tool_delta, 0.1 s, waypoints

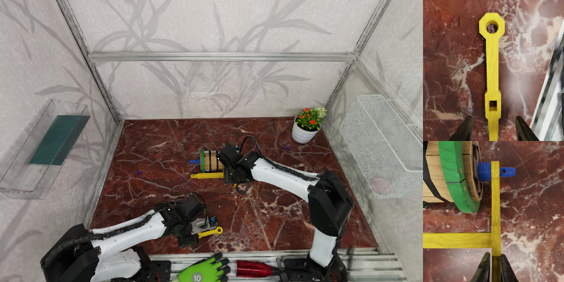R 101 795 452, -3 92 40, 100 1 4, 10. L -61 853 238, 27 96 5, 23 -1 -97, 47. Camera 885, 0 78 63, 100 -1 0

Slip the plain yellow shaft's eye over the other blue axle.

R500500500500500499490 L502498516502499500501
